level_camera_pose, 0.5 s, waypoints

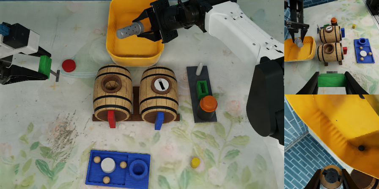R -10 611 520, -78 59 23, 31 67 -67, 35. L -197 486 318, 80 60 8, -4 18 -98, 44. Camera 730, 0 89 46, 100 0 0
R498653380422559523531567433035 L451621329580560508496518402044

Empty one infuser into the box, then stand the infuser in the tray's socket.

R489635372424554535554583490000 L459627333585553498493508401000
